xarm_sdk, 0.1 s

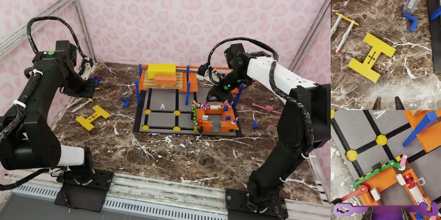R 332 -125 182, 21 44 -87, 92 -38 3, 31. L 240 342 208, 42 0 -91, -1 -100 0, 16. Camera -278 -32 746, 67 10 -74, 15 -99 0
right.set_servo_cartesian([331.7, -125.3, 182.2, 177.9, -29.2, 68.7])
right.set_gripper_position(275)
left.set_servo_cartesian([239.7, 341.9, 208.3, 179.9, -25.0, -0.3])
left.set_gripper_position(138)

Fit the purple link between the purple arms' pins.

right.set_servo_cartesian([338.4, -157.2, 168.5, 177.9, -29.1, 67.3])
right.set_gripper_position(0)
left.set_servo_cartesian([240.0, 341.8, 208.4, 179.9, -25.1, -0.4])
left.set_gripper_position(137)
